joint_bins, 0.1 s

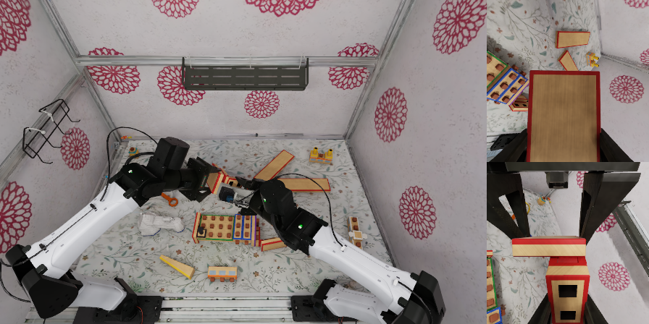R joints 47 64 51 -5 7 -46, 274 -38 294, 74 61 -28, 59 -38 72, 31. L joints -38 82 86 -47 11 -95, 291 32 295, 45 -58 -67, 59 -37 72, 63. Camera -130 -65 890, 63 1 -77, 0 -100 -1

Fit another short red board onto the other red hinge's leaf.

128 128 128 128 128 128 128 128 128 128 127 128 129 61
